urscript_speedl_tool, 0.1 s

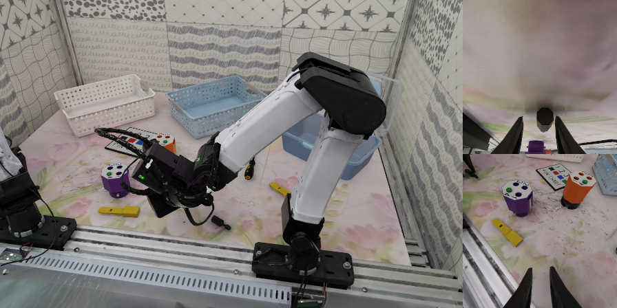R -150 542 596, -42 62 66, 81 -7 59, 22. L -545 617 708, 33 94 -1, -4 2 100, 39. Camera 638, 0 59 81, 100 0 0

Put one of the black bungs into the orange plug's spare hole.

speedl(in_tool([-0.046, 0.051, 0.006, 0.08, -0.65, -0.14]), a=5) # right
rq_move(194) # right
speedl(in_tool([0.002, -0.003, -0.005, -0.03, 0.02, 0.01]), a=5) # left
rq_move(244) # left
